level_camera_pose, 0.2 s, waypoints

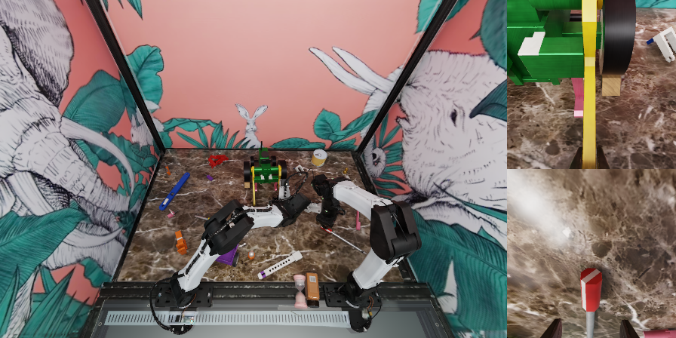R 330 826 378, 20 97 -12, 58 -1 82, 42. L 140 817 513, -5 51 86, 100 1 5, 8. Camera 880, 1 77 63, 100 -2 0
R583706345520597488558499582042 L535704378495551586600501505008

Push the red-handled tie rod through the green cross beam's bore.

R584714344518597487560500580043 L535703378496549587600499505000
